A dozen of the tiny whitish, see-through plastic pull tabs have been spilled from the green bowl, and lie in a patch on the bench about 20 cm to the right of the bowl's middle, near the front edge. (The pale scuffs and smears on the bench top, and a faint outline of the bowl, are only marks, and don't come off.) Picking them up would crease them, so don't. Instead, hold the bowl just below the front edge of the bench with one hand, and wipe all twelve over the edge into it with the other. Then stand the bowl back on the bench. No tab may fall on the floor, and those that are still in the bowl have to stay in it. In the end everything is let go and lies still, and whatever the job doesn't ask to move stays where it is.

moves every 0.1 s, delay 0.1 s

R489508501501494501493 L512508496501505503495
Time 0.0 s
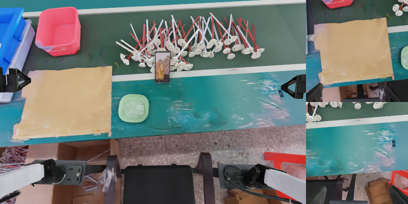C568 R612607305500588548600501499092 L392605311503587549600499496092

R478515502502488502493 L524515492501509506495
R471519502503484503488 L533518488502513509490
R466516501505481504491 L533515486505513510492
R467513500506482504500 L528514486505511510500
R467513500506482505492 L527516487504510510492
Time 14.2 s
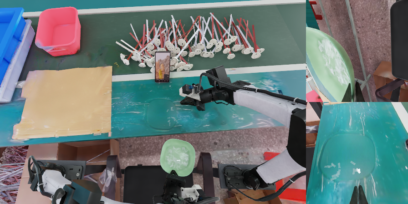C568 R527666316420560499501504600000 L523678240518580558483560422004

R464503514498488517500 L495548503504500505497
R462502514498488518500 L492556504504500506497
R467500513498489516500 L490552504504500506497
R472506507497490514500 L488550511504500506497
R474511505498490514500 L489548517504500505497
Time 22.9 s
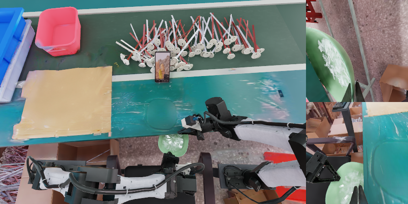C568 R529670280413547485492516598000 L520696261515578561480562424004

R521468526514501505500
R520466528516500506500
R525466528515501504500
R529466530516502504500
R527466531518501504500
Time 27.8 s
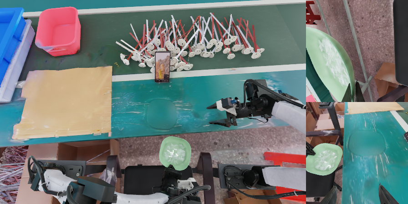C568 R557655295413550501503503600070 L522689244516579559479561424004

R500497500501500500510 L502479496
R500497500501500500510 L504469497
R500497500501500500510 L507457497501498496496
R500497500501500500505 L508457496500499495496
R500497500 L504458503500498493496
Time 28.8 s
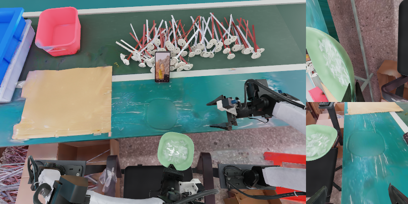C568 R557655295413550502503502600089 L516668249515579560484562423004

L479502524501499502496
L479500523501499502496
L478500524
L471501530501499502496
L479501523
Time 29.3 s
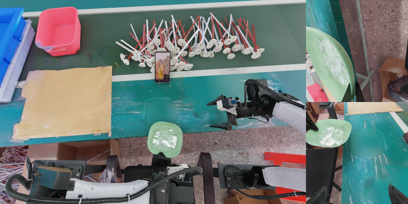C568 R557655295413550502503501600089 L506668261512578561487562423004

L479501522501499503496
L478503524
L471504531500498503496
L479502523
L480502521
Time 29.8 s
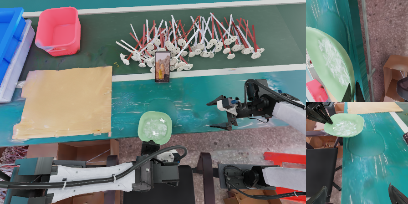C568 R557655295413550502503501600089 L497668273509578562490562423004

L479504522500500502496
L471505529
L479504521
L479505520498500503496
L479506521498500502496
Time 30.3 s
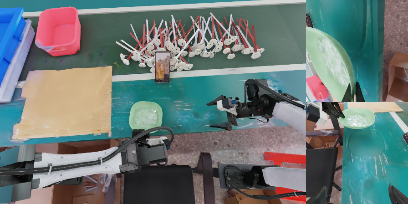C568 R557655295413550502503501600089 L489667283508577563492563423004

L476507524498500503496
L474508525498500503496
L477511522498501503496
L482511516497501503496
L487516510497502503496
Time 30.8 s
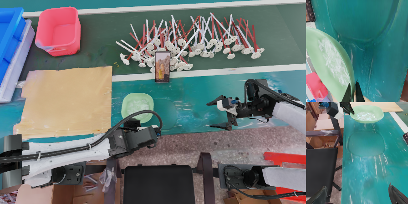C568 R557655295413550502503501600089 L478669295505577563496564423004

L492519506497502502496
L493520503497502502496
L495520501497502503496
L497520498497502503496
L498521497497502503496
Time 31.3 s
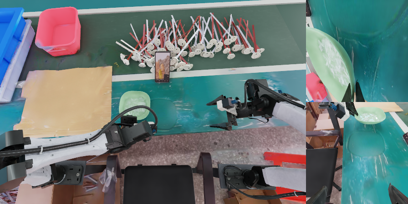C568 R557655295413550502503501600089 L477672298506577564496564423004

L498523497497501503496
L497524497496501504496
L497526496496501504496
L496526496496501505496
L496523496496501505496
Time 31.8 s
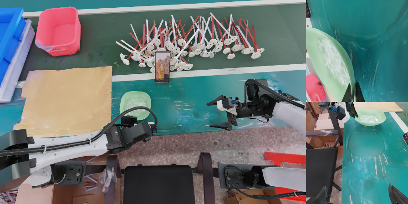C568 R557655295413550502503501600089 L477674298507576564496564424004

L497521496496501505496
L497519496496501504496
L497518496496501504496
L497518497496501504496
L497518497496501504496
L497518497497501504496
L498518496497501504496
L497518496496501504497
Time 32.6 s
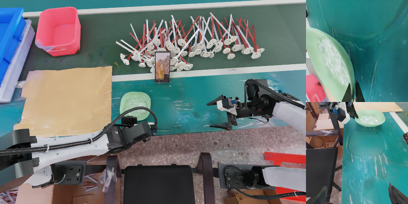C568 R557655295413550502503501600089 L477675298507577564496564423004

L497518496496501504496
L497518496496501504496
L497518496496501504496
L497518496497501504496
L497518496497501504496
L497515496497501504496
L499511497497501503497
L499511497497501503496
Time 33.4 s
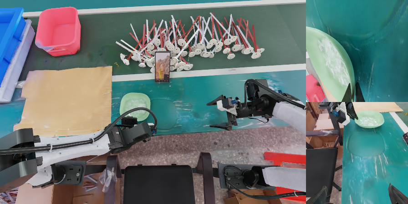C568 R557655295413550502503501600089 L476677298506577563495563423004

L499511498498501503497
L499510498498501503497
L499510498498500503496
L499510498498500503497
L499510498498500502496
L499509498498501502497
L499509498498501502497
L499509498498500502497
L499509498498500502514
L499509498498500502507
L499509498498500502500
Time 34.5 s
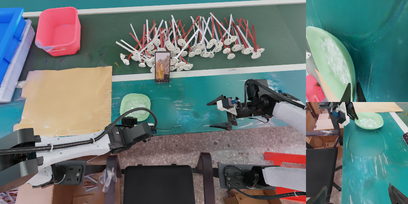C568 R557655295413550502503501600089 L476677297506578563495563423013

L499509498498500502500
L499509498498500502500
L499509498498500502500
L499509498498500502500
L499508498498500502515
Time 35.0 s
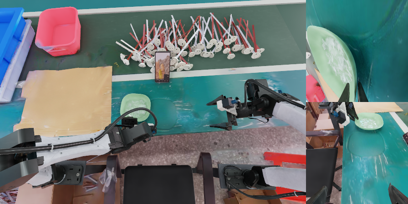C568 R557655295413550502503501600089 L476678297506578563494563422011

L500506498498500501515
L500503499499500500507
L501502499
L501502499
L501502499
L500495495499500500508
L500487492499500500508
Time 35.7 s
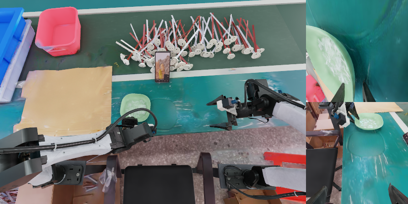C568 R557655295413550502503501600089 L475679297504578562493562422029

L502477488499500499513
L507465487501500496510
L512451482502500493516
L513442479503500492512
L513442480503499491514
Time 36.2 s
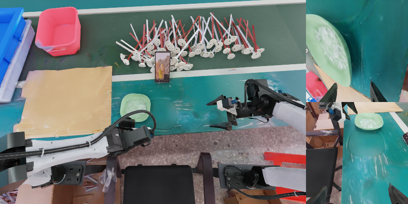C568 R557655295413550502503501600089 L472671290499581559488558420053

L512446483504499491509
L509454486504498492510
L508460488504498493506
L508467491503499493505
L507471493503499493500
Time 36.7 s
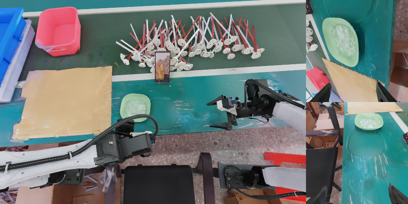C568 R557655295413550502503501600089 L474658285500580560490559420068

L506477496503499494500
L506480497503499494500
L505483498503500494500
L505484498503500495500
L504484498503500496500
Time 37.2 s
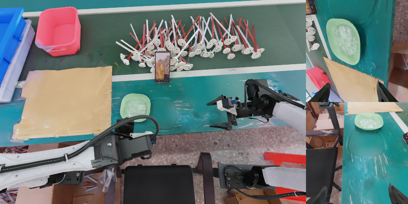C568 R557655295413550502503501600089 L474655284501580560492560421069

L504485498503500496500
L505485498503500495500
L505485498503500495500
L504485498502500496500
L504485498502500496500
L504485498502500496500
L505485498502500495500
L505485498503501495500
L505485498502501495500
L504486498502500496500
L504486498502500496500
L504486498502500496500
L504486498502501496500
L504486498502500496500
L504487499502500496500
L504488499502500496500
L503489499502500497500
L503489499502500497500
L504489499502501497500
L504489499502501497500
L503489499502501497500
L503489499502501497500
L503489499502501497500
L503490499502501497500
L503490499502501497500
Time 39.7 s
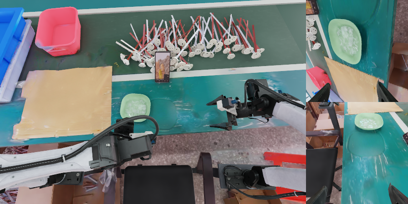C568 R557655295413550502503501600089 L474654284502580561492561421069

L503492499502500497500
L503493499
L503494499
L503494500
L502494500
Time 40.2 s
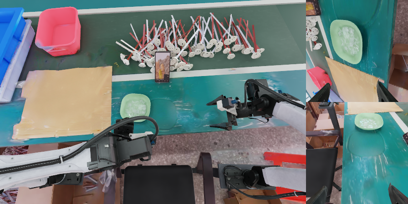C568 R557655295413550502503501600089 L474653284503579561493561421069

done
